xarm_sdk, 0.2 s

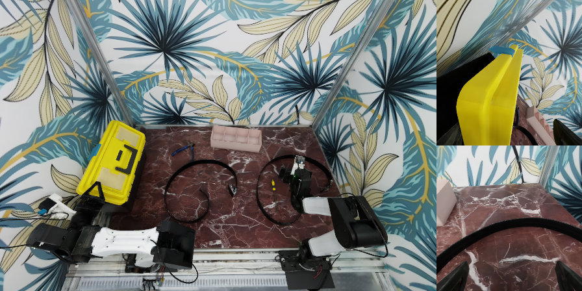R 381 -328 88, 90 -24 -37, -23 -97 8, 93. L 181 486 260, 98 12 -13, 18 -63 75, 93. Camera -103 68 891, 61 -3 -79, -1 -100 2
right.set_servo_cartesian([381.5, -328.4, 87.7, 168.2, -67.8, -2.4])
right.set_gripper_position(850)
left.set_servo_cartesian([181.1, 485.7, 260.3, 99.5, -40.0, 90.9])
left.set_gripper_position(850)

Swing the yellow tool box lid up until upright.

right.set_servo_cartesian([381.6, -328.4, 87.9, 168.2, -67.8, -2.5])
left.set_servo_cartesian([180.6, 487.8, 252.4, 100.1, -38.2, 91.3])
